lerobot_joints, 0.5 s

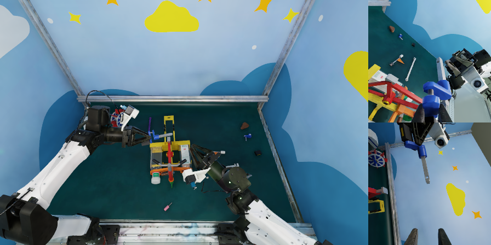R joints 38 43 19 36 -7 -78, 242 -102 289, 71 68 18, 0 -25 97, 22. L joints -14 79 70 -29 67 -4, 286 75 305, 8 -96 -25, -75 -23 62, 15. Camera -99 -61 871, 63 -1 -78, -1 -100 0
{"right_j1.pos": 37.9, "right_j2.pos": 43.1, "right_j3.pos": 18.8, "right_j4.pos": 35.5, "right_j5.pos": -7.2, "right_j6.pos": -78.3, "right_grip.pos": 25, "left_j1.pos": -13.8, "left_j2.pos": 78.9, "left_j3.pos": 69.8, "left_j4.pos": -29.0, "left_j5.pos": 67.2, "left_j6.pos": -4.2, "left_grip.pos": 17}

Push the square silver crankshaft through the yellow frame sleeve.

{"right_j1.pos": 27.6, "right_j2.pos": 39.7, "right_j3.pos": 13.3, "right_j4.pos": 25.0, "right_j5.pos": -19.0, "right_j6.pos": -70.3, "right_grip.pos": 25, "left_j1.pos": -10.8, "left_j2.pos": 79.7, "left_j3.pos": 64.6, "left_j4.pos": -22.7, "left_j5.pos": 68.9, "left_j6.pos": 15.0, "left_grip.pos": 0}
